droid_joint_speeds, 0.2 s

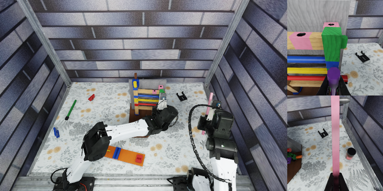R joints -12 40 52 -43 2 1, 249 -365 265, 82 -22 -53, -25 -97 0, 10. L joints -64 129 107 -7 -57 -24, 384 -155 201, 96 -6 -27, -7 -100 -1, 15. Camera -122 -53 875, 64 0 -77, 0 -100 0

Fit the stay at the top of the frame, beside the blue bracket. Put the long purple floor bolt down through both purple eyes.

[0.00, 0.00, 0.00, 0.00, 0.00, 0.00, 1.00, 0.00, 0.03, -0.04, 0.07, 0.00, 0.00, 1.00]
